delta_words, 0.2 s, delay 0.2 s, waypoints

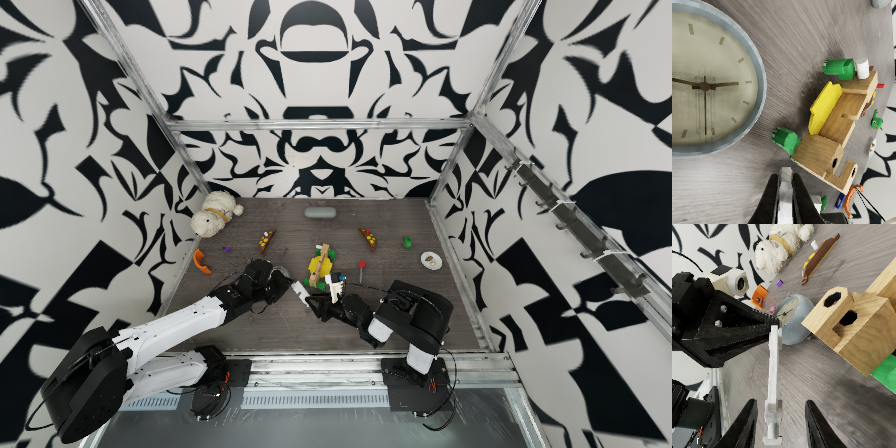R -78 730 258, -87 24 43, 46 72 52, 34. L -162 720 311, 46 72 52, 61 -68 41, 8. Camera 801, 0 78 63, 100 -1 0

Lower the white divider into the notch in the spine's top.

R left 16 up 4 away 9 tipleft 2 open 1 L up 1 away 1 tipaway 0 close 8
